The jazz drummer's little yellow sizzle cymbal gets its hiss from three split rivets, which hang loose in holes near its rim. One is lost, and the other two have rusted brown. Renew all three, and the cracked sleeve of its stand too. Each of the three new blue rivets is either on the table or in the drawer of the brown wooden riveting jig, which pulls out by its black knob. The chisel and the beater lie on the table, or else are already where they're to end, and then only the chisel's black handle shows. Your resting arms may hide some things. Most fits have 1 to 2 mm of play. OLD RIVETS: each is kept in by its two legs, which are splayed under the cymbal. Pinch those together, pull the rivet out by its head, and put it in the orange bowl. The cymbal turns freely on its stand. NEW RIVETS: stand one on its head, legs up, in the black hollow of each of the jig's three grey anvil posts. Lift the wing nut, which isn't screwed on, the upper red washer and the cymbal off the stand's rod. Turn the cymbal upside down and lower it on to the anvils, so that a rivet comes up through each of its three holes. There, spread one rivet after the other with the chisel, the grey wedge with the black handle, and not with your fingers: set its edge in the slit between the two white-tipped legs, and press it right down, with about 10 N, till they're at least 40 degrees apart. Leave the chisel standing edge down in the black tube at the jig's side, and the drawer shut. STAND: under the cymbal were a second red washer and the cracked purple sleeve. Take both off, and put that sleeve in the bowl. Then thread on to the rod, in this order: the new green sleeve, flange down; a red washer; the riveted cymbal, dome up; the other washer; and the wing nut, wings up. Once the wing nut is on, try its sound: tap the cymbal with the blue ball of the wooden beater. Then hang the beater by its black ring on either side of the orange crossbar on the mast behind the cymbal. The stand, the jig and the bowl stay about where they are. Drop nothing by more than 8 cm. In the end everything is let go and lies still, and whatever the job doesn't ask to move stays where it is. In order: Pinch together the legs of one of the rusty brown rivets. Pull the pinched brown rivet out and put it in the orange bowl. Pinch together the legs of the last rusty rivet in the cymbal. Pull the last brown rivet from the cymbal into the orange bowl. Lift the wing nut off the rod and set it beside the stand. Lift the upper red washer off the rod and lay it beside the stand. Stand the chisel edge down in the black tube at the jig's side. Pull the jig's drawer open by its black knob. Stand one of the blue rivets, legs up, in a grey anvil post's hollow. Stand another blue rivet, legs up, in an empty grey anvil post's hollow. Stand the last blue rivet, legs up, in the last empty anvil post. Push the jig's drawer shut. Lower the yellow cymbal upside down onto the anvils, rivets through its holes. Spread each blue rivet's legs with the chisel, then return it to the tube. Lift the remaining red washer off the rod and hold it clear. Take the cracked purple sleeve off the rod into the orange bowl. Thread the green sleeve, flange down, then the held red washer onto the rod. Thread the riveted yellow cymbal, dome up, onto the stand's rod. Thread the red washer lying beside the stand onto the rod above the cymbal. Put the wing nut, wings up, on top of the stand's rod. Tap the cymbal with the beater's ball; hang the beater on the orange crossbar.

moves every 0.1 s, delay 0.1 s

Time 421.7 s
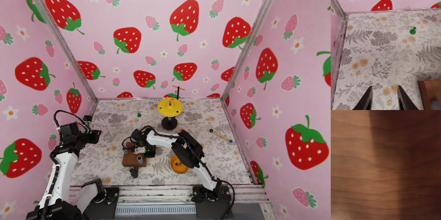C550 R475721336500600499503501600018 L398676355506566575600500492037

R499498502
R499498502
R499498502
R499498502
R499498502
R499498502
R499498502
R509498503501500502500
R519498505502499502500
R529499503
R537499502
R538499502
R537499502
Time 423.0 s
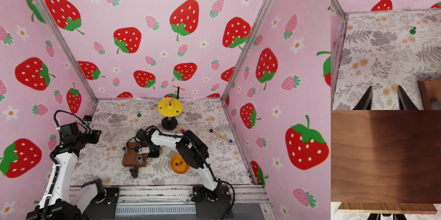C550 R484721336500600500503500600018 L398676355506566575600500492037

R536499502
R532499502
R528498502
R523498501
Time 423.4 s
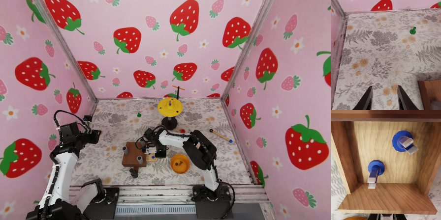C550 R492721336500600499503501600018 L398676355506566575600500492037

R519498501501499501500
R516498501
R515498501
R516498500
